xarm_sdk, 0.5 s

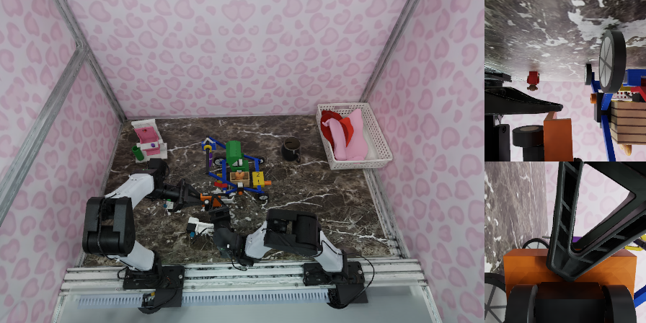R 228 99 114, 96 27 -6, 7 -3 100, 68. L 238 152 117, -2 -86 -52, 100 2 -7, 16. Camera -178 11 986, 55 -1 -83, -2 -100 0
right.set_servo_cartesian([227.5, 99.3, 114.4, 93.3, -2.5, 105.6])
right.set_gripper_position(603)
left.set_servo_cartesian([237.9, 152.1, 116.6, -172.2, 58.6, 97.9])
left.set_gripper_position(139)

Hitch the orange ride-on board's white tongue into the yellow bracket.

right.set_servo_cartesian([225.2, 98.7, 114.8, 93.3, -2.5, 105.7])
right.set_gripper_position(745)
left.set_servo_cartesian([237.9, 152.1, 116.6, -172.9, 58.3, 97.3])
left.set_gripper_position(0)
